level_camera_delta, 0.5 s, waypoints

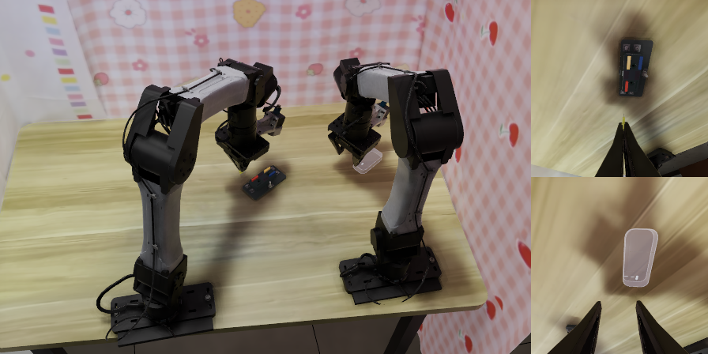R 193 932 809, -1 100 6, 70 5 -71, 46. L -51 894 746, -3 100 -2, 70 1 -72, 3. Camera 980, 0 78 62, 100 0 0

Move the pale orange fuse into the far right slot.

R394489497497504500480 L397503493504503498497
